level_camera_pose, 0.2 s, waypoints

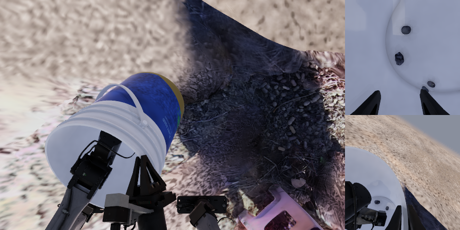R -61 495 -133, -18 19 97, 85 -46 25, 10. L -141 761 -32, 22 69 69, 27 63 -72, 57. Camera 948, 1 100 -7, 100 -1 0
R485624217482519597585454525010 L465690242522569569527563428057

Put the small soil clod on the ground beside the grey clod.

R485624217484520597586455524000 L466688244523565572529566431057
